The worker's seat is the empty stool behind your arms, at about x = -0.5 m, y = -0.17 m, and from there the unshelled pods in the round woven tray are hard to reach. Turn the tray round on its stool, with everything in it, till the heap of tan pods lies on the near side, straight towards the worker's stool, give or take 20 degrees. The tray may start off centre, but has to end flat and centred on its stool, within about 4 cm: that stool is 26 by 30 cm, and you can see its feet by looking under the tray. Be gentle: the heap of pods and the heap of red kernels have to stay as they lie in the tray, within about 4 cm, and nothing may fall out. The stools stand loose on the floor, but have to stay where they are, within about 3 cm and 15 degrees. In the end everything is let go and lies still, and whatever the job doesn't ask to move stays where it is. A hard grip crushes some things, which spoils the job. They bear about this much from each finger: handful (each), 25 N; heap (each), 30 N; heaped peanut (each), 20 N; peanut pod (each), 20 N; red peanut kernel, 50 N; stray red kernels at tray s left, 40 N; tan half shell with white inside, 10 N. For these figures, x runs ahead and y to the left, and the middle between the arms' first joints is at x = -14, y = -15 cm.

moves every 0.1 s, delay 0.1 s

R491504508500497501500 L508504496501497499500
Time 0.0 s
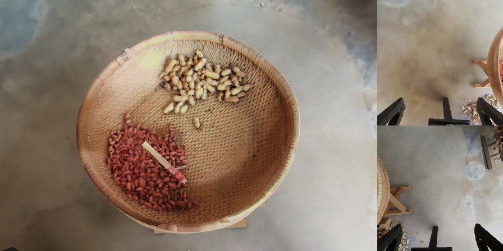C564 R606614312501587550600500498093 L392616313498589546600501503093

R481508516499494502500 L516508492501494498500
R473513525499491503494 L525510487502491497493
R469516531499491504494 L526508486503488497493
R469516533500491504500 L525507486504486497500
R477510526501494504500 L515505491504487497500
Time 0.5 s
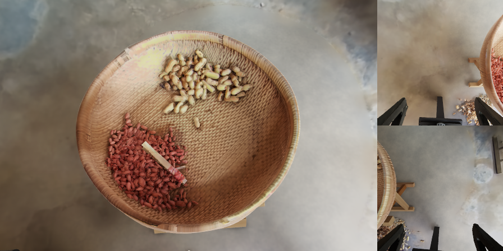C564 R598618318495588547600502508088 L401621309499589545600498506087

R476509526502494504495 L514506492503485497500
R472509527502493505495 L516507492504484497500
R465512531501490505500 L522510489503485497500
R472511525501492505500 L514507491503486497500
R473509526501492505495 L512506492504484498492
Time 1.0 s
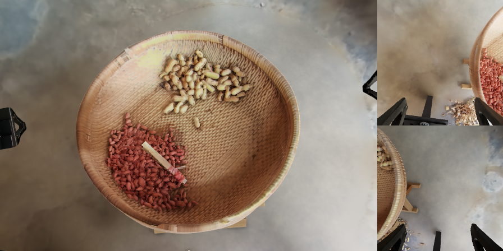C564 R588624327488589544598504519084 L412625305497588547599495516087

R471507528502492506495 L514507491504484498492
R464508532502490506500 L520510488504484497495
R470504527502492506500 L511506491504485498500
R470502527503492506495 L510506491504483498495
R469500528503491506495 L513507490504483498495
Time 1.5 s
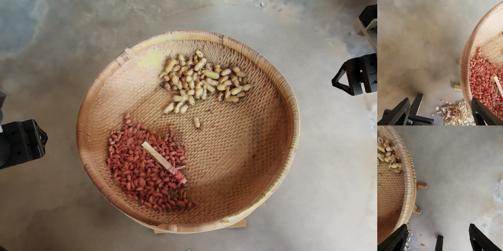C564 R578630335480590540595508529079 L421629301494588548596492527078

R463503533503489507500 L519511487504483498500
R469503526503491506500 L510510491502485499500
R470505525502490506495 L508511491502483499500
R468503526502489506495 L509511490502483499500
R462504532503487506500 L516513485502484500500
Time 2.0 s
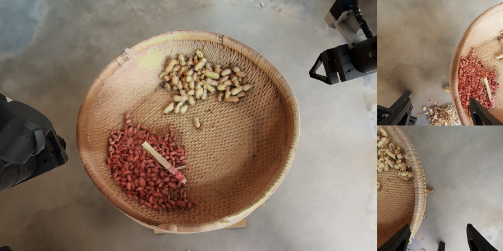C564 R568634344473589537592513537072 L431632297492586550591486538075

R468505524502489505500 L509511489502486501500
R468507523501489505495 L507511490502485501492
R467505524501488506495 L508511489503484501492
R464505528502487506500 L513512487503485501495
R469508519500488505500 L508510490502487502500
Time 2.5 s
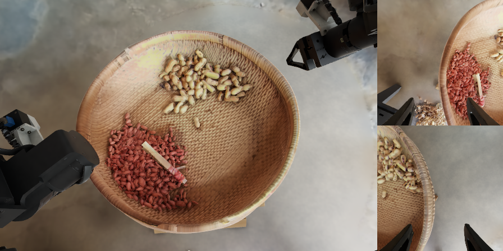C564 R557638356465587535587516547067 L441637293490586551586481548067

R472509513499489505495 L504507493503487501495
R476506510498491504495 L501504494503488501495
R477503510499491504500 L502503493503490502500
R478504508499492504500 L501503494502491503500
R481506504498492503500 L499501496502492503500
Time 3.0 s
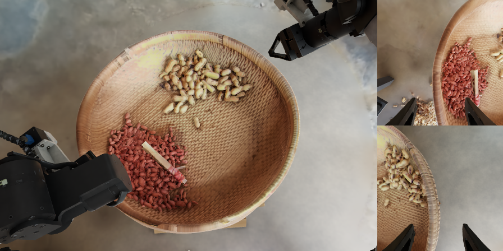C564 R549641363459586532581518555063 L448641290487586550579479557062

R484505502497493503500 L498498497503494503500
R485504502498494503500 L497496498503495503500
R486505500497494503500 L497496498503496504500
R486505500497494503500 L497496498502496504500
R486505501498494503500 L497497498502496504500
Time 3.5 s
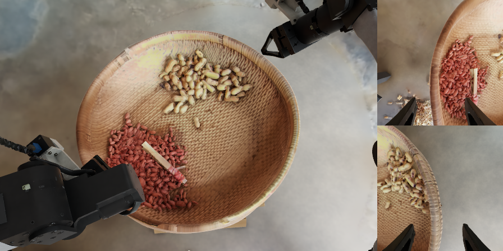C564 R545642366457585529579520559063 L451643288485585550575477562062

R488505499498495503500 L495496499502497504500
R490504496497496502500 L493495499502498505500
R491502496498496502500 L491494500502498505500
R491502497498496502500 L491494500502499505500
R492503496498496502500 L491495501502499505500
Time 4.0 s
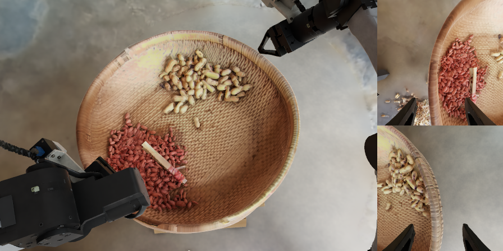C564 R544643367456585528577520560063 L452644288485585550574476563062

R492503496498496502500 L491495501502500506500
R493503496498497502500 L492495500501500505500
R495501498 L494497500501500504500
R497500499 L496499500
L498500500
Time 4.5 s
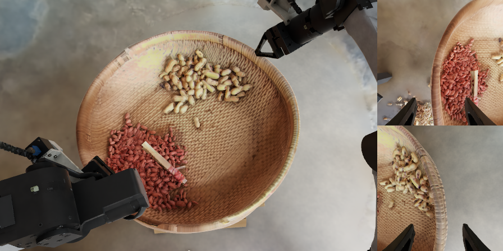C564 R542644366453585525575523562063 L450642288481584551574478563062

hold
hold
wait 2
R499513499 L502514501
R497527498 L503527501
R496531497501501500488 L503537502500500500488
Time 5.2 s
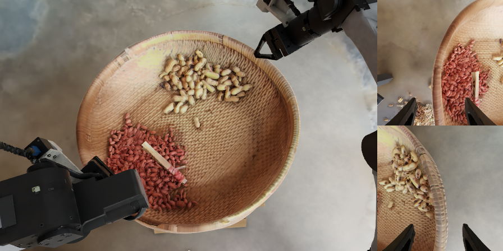C564 R542648365454586522575525561063 L449644288480584551575479563062

R495517503507501501488 L505537503500500499488
R495497509511501502479 L508529504500500497479
R497487512512502503485 L508522504501500496485
R499482512511502502460 L506515503501500497460
R500483508508502502463 L504511502500500498463
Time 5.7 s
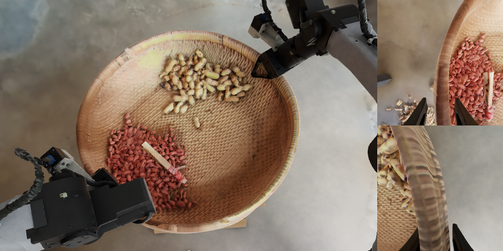C564 R540663362454587519574526562028 L450654288479584551575480563027

R501483506507502501481 L502507502500500499482
R502483507507501501487 L500507501499501500487
R502481507507501501487 L500506501499501500487
R502479508507501501488 L500506502500501500487
R502462510511502502490 L498495507504502501490
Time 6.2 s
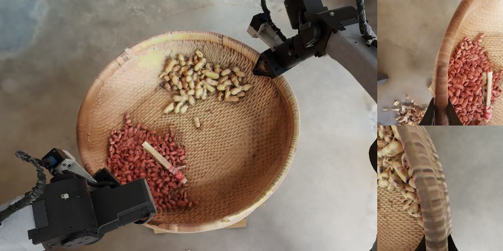C564 R540662362454587520575526561013 L451655288480583552574478564013

R503445513514502503490 L496484512507502502490
R507440507514506503490 L493477517507506502490
R511434500514509504490 L490471521507509502490
R516435487515513504490 L484470528507515503490
R522434478517518503490 L481470533508519503490
R519434482519516503490 L481473533510518503490
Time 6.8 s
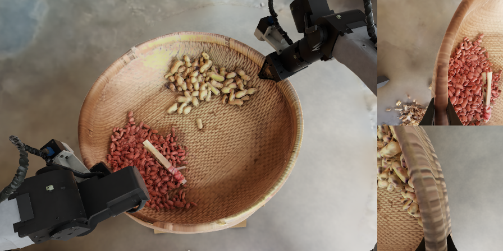C564 R544662357457588520581527553012 L449652291486585550579479558013

R516437486521516503490 L483477537512518504490
R514443487522516503490 L483480541512518504490
R512449489521515503490 L485483538511517504490
R512449486521516501490 L487482539511518504490
R511447486522516501490 L488481541513518503490
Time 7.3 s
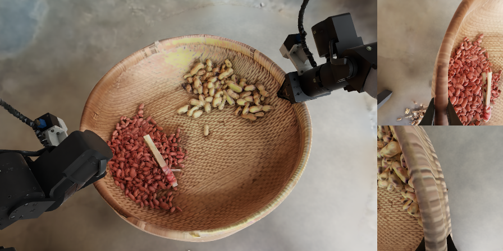C564 R552659343464589528590526534012 L445650299498586551589478540013

R509448490523515500490 L488481540513516504490
R508448489524515500490 L491480542514517504490
R508449488524516499490 L493479545514518504490
R508451491524515499490 L494479543514517503490
R508452490524516498490 L498479546514517503490
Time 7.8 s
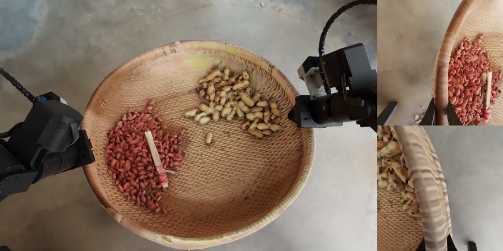C564 R556658328472590534596525513012 L442650307510586549595477521013

R508453488524516497490 L501478549515518503490
R508454492524515497490 L502476546515517503490
R507453490525516496490 L504474548515518502490
R505454490526517495490 L506472550516518502490
R505456494526515495490 L506471548516517502490
